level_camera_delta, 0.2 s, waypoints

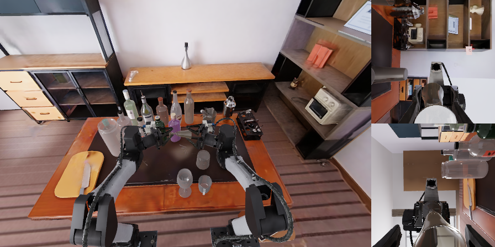R 11 557 479, -92 1 39, 0 100 -1, 75. L -75 555 483, 85 5 52, 4 -100 3, 41. Camera 872, 0 72 70, 100 0 0

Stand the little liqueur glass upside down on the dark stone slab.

R509503499500500499501 L493496499501500500459
